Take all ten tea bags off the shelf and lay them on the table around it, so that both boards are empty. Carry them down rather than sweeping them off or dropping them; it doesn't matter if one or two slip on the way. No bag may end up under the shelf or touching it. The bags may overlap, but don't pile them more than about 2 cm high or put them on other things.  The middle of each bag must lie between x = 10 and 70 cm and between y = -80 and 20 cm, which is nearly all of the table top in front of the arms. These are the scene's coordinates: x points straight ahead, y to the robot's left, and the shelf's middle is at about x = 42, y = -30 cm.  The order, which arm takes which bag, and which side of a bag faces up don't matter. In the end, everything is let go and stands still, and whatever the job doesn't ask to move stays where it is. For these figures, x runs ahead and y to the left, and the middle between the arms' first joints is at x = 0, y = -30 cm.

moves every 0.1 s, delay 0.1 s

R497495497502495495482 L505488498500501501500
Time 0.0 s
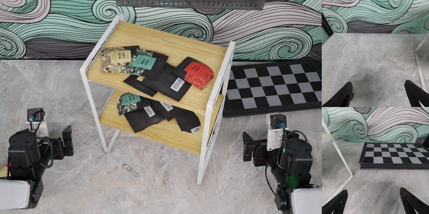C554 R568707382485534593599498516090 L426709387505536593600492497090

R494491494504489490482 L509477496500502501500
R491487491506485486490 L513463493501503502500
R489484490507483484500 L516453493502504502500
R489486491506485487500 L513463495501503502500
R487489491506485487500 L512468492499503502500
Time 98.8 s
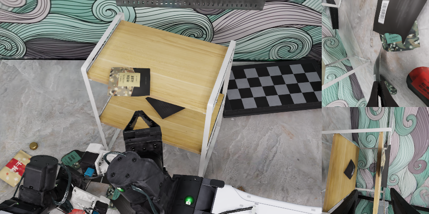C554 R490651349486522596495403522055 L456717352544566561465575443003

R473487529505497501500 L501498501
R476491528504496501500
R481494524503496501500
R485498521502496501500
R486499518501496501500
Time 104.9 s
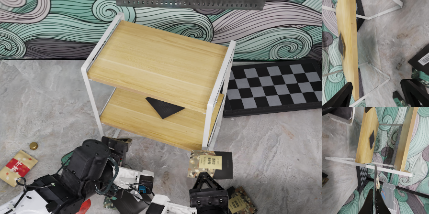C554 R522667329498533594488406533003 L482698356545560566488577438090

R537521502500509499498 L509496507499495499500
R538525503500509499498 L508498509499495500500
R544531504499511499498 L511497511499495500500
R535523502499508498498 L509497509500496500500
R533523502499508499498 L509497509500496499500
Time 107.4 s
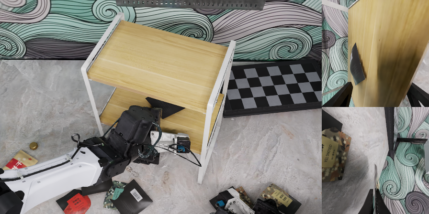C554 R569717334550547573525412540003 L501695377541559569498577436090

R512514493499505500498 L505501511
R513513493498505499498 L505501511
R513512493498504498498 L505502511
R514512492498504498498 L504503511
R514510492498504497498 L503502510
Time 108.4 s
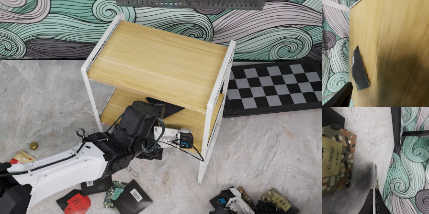C554 R570723335553550569534413537003 L503695380542559569498577436090

R512502492498501495498 L501501505
R511501493498501495498 L501500503
R508500495499501496498 L501499502
R505499497
R504499498
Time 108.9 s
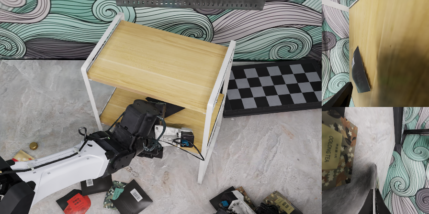C554 R572724333554550568532413538003 L503696381541559570497577437090

R502499499
hold
hold
hold
hold
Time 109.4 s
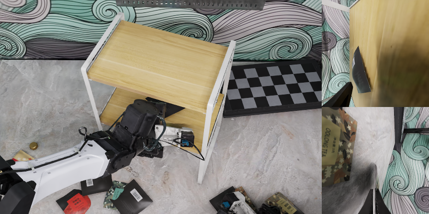C554 R574724332556549567531413538003 L503696382541559570497577437090

hold
R500500501496499504540 L500515499
R500501501491499508540 L502530498
R499502501491499508540 L501531498
R493504497487497510519 L499531496
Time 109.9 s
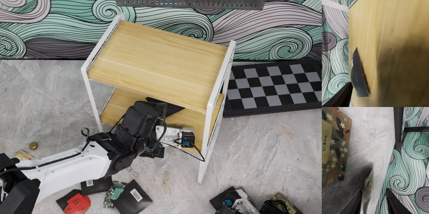C554 R575723333555552565534414539044 L504698382542557570497578438090

R488506492482496511512 L498525496
R480505484484496512500 L496526484
R473503478488497510500 L493526472496500502500
R480496483491498507500 L490524463495500503500
R492487491493502505500 L488524454493500504500
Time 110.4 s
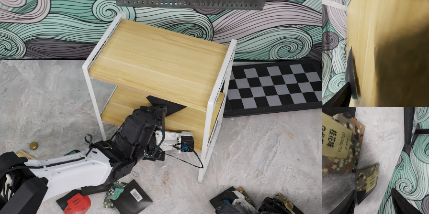C554 R571723330548563560540423549059 L504700383543552573501581442090

R504474503496506505500 L487524450492500505500
R505467511497505504500 L486524451491500505500
R507463515497503502500 L485524454492499505500
R508463517497501500500 L484524455492499506500
R505473512496499500500 L485524463492499506500
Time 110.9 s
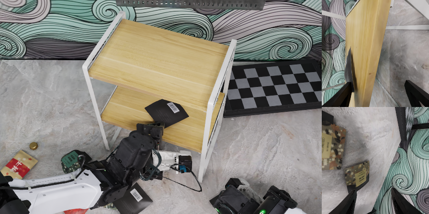C554 R572711333551566556546425547059 L503700369545551574502582443091

R505470513497498500500 L486515473492499506500
R506466515498498500500 L487506482492499506500
R506457518499497501500 L487492485492499506500
R506454518499496501500 L489479487493499506500
R501469512498495501500 L492480489495499504500
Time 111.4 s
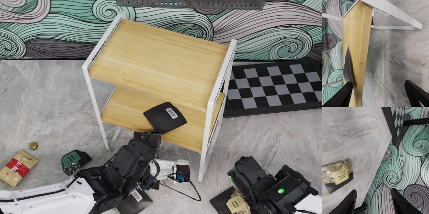C554 R577698339555564553546423545059 L501699363543555571499579439091

R496485505497495502500 L494486491497499502500
R494497501497495502500 L494499491497500502500
R493498501498495503500 L494504491497500502500
R492498502499496504500 L496501493
R492498503500497505500 L496500494
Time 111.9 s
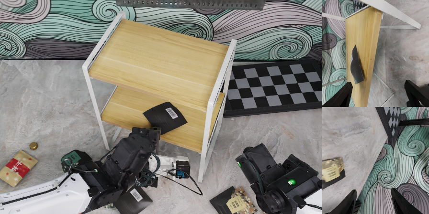C554 R579693340556564552543423548059 L500695362542558570497578437091

R493497503501497505500 L497499494
R495496503501498504500 L498499496
R496497502502499502500 L498501497
R498498502 L498504498
R499500502 L498504499
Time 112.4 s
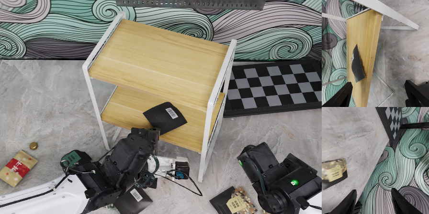C554 R578692340552566553545425549059 L499694361542558570498578437091

L499502499
hold
hold
hold
hold
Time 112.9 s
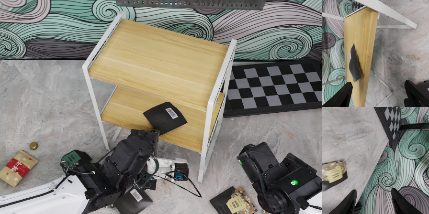C554 R577692341552566554545425549059 L499695360542559569497577436091

hold
hold
L503500513505501497482
L506500525509502495482
L509499536513503493490
L512500543515504492500
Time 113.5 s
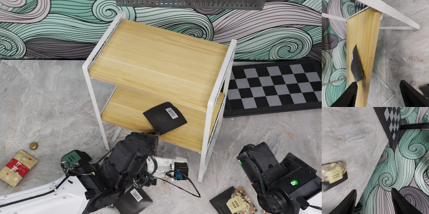C554 R577692341552566554545425548059 L499695361543556571499579438073

L513499544517505492500
L515495543518506491500
L513506531514505492500
L510519519511504494500
L507518509507503497500
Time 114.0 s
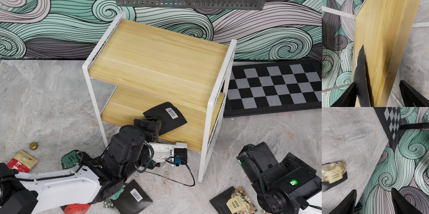C554 R577692341552566554545425548059 L502698376549542577504586450072

L505520505504503499500
L502525502
L498525493499502503500
L494524484497502504500
L490525477496502505500
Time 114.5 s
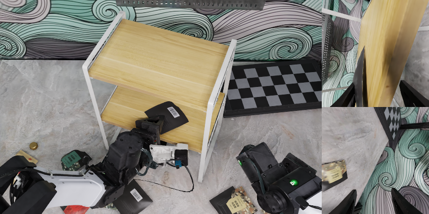C554 R578692341552566554545425548059 L504699378553530579510591459072

L487525473495501506500
L487525471494501506500
L488525471494500506500
L490516480494500506500
L493507488493500506500
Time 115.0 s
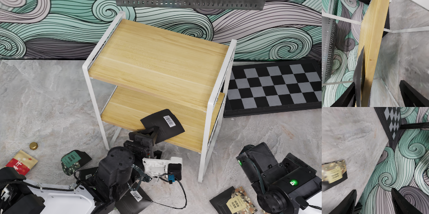C554 R578692341552566554545425548059 L501699370554528579511591461072

L493499495500501508500
L494492498507502508500
L495486500514503509500
L495481501518503509500
L496472503522503508500
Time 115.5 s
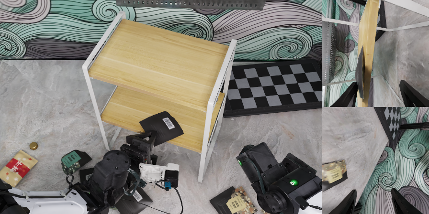C554 R578692341552566554545425548059 L498698366554530579502593463072

L497466504524503507500
L497471505519502504500
L498479504513501502500
L499487504508500501500
L498491504505499500500
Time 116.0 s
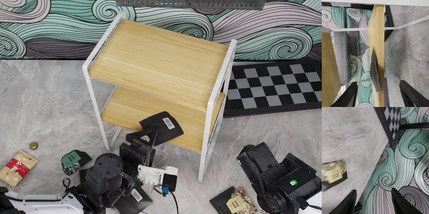C554 R578692341552566554545425548059 L498691366556519581494598481072

L498493504504499500500
L498493503504499500500
L498494503503499500500
L498497503
L499499502
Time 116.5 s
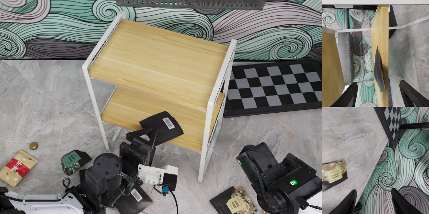C554 R578692341552566554545425548059 L498689366556516581494599484072

hold
hold
hold
hold
L500501500499500500460
L500501500499500500460
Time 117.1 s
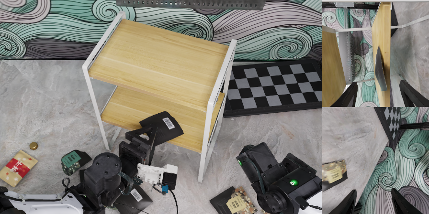C554 R578692341552566554545425548059 L498689367556515582494599485063

L500501500499500500460
L500501500499500500467
L500501500499500500477
hold
hold
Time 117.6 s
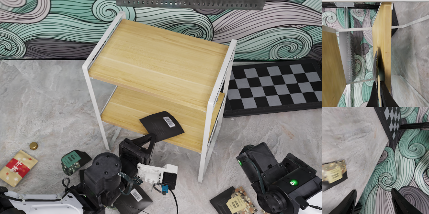C554 R578692341552566554545425548059 L498688367556515582495599486003

L500502500
L500503500
L500503500
L500503500
L500503500
L500503500
L500503500
L495498492500499501498
L489494484501497501498
L478490476502496500498
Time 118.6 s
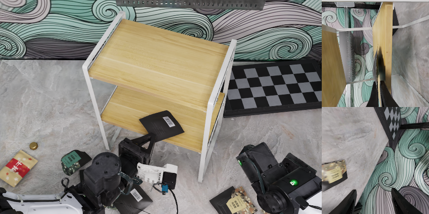C554 R578692341552566554545425548059 L497688366555516582495599485003

L471486472503494499498
L472485476504495499498
L469486478504494499498
L466491480503494499498
L462494478503493500498
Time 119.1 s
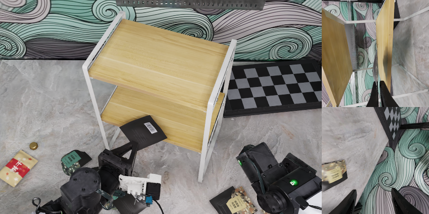C554 R578692341552566554545425548059 L487683358550513585496599487003

L474496485503495500498
L472501489501494501498
L467508490499493503498
L460510487499492503498
L458515493497491503498
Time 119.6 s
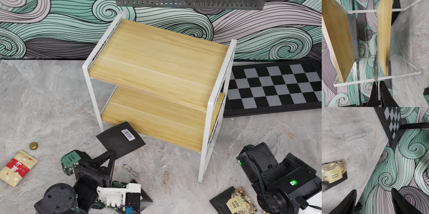C554 R578692341552566554545425548059 L473681351543511589497599489003

L460524500494492504498
L464532504492493505498
L471537508490496505498
L478536511489498504498
L481533515490500502498
